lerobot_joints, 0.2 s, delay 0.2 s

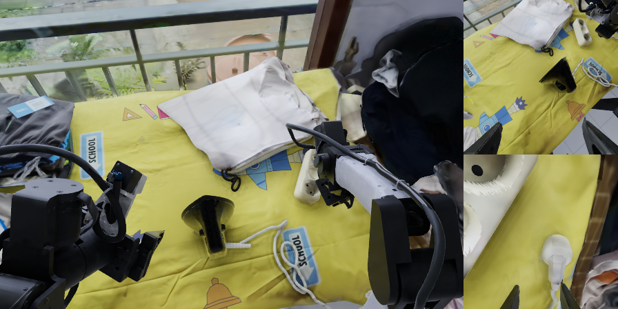R joints -4 103 62 -39 27 -17, 338 -327 38, 13 -45 -88, 16 -87 47, 38. L joints -20 59 77 -68 11 13, 226 116 298, 54 -40 -74, -60 -80 0, 82. Camera 3 -1 854, 50 -7 -86, -15 -99 0
{"right_j1.pos": -3.8, "right_j2.pos": 103.4, "right_j3.pos": 62.0, "right_j4.pos": -38.8, "right_j5.pos": 26.6, "right_j6.pos": -16.8, "right_grip.pos": 42, "left_j1.pos": -19.9, "left_j2.pos": 59.1, "left_j3.pos": 77.2, "left_j4.pos": -68.1, "left_j5.pos": 11.3, "left_j6.pos": 12.9, "left_grip.pos": 90}

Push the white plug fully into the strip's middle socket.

{"right_j1.pos": -4.0, "right_j2.pos": 100.8, "right_j3.pos": 60.2, "right_j4.pos": -37.9, "right_j5.pos": 29.6, "right_j6.pos": -15.2, "right_grip.pos": 41, "left_j1.pos": -19.9, "left_j2.pos": 59.1, "left_j3.pos": 77.0, "left_j4.pos": -68.1, "left_j5.pos": 11.3, "left_j6.pos": 12.9, "left_grip.pos": 91}
